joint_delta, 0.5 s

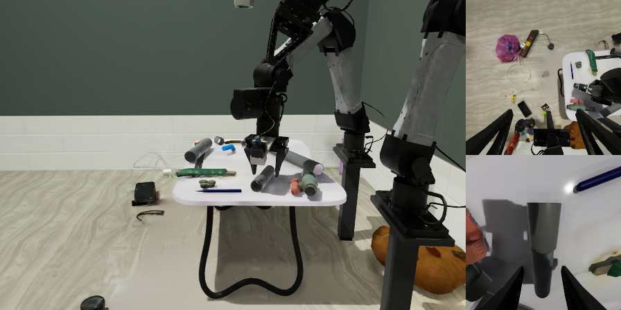R joints 41 114 78 -52 0 -36, 278 11 27, 2 2 -100, 97 -24 2, 57. L joints 12 76 98 -83 5 10, 275 275 315, 47 1 -88, 1 -100 -1, 95. Camera 294 938 319, 7 -96 -26, -100 -8 0

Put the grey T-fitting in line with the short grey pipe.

R485446562381503497501
